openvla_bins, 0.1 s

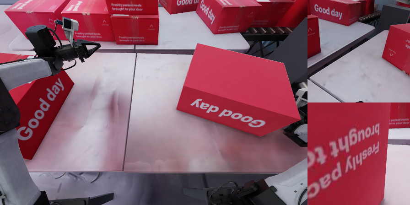R 591 -37 617, -30 -80 51, 95 -22 21, 18. L -247 -250 551, 85 -39 36, 53 63 -56, 0. Camera 555, 3 -54 -84

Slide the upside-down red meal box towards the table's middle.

124 127 128 129 127 125 51 128 128 128 128 128 128 0
